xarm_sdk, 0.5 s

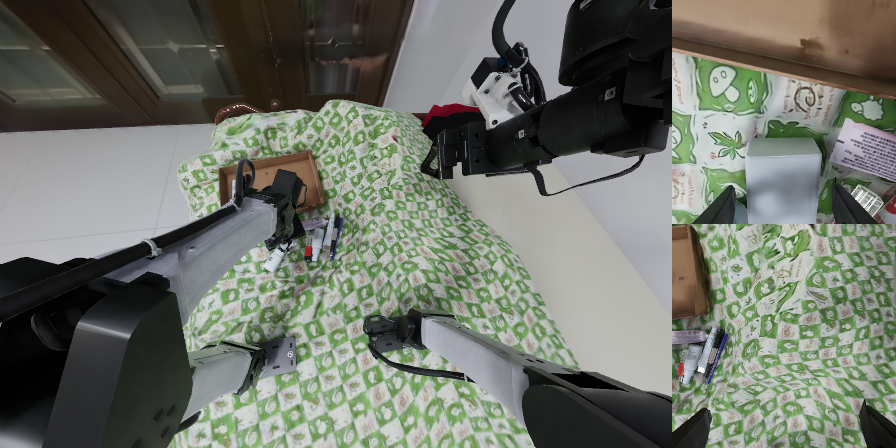R 278 -233 326, 46 1 -89, 0 -100 -1, 92. L 292 99 42, 18 7 -98, 33 -94 -1, 58. Camera 89 17 568, 39 -13 -91, -15 -99 7
right.set_servo_cartesian([277.6, -233.4, 325.6, -179.4, -27.3, 0.0])
right.set_gripper_position(850)
left.set_servo_cartesian([292.5, 98.5, 41.7, -179.7, -11.0, 19.3])
left.set_gripper_position(536)

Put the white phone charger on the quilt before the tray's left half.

right.set_servo_cartesian([277.7, -233.4, 325.8, -179.3, -27.4, -0.1])
left.set_servo_cartesian([294.0, 99.8, 26.7, -179.1, -10.7, 19.2])
left.set_gripper_position(543)
